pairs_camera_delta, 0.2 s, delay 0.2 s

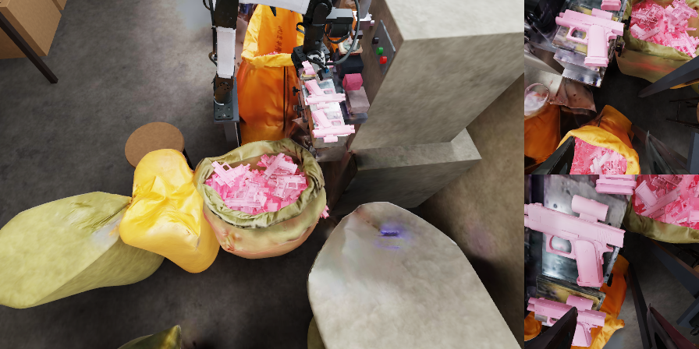R 157 -355 975, 1 44 90, -93 34 -16, 64. L 81 -633 1093, 22 87 45, -93 32 -17, 64. Camera 811, 0 -45 -89

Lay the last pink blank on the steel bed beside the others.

R: position x=-2 y=-2 z=-6 rotation rx=+1.1 ry=+0.8 rz=-0.1 grip=+1 | L: position x=+0 y=+0 z=+0 grip=+1
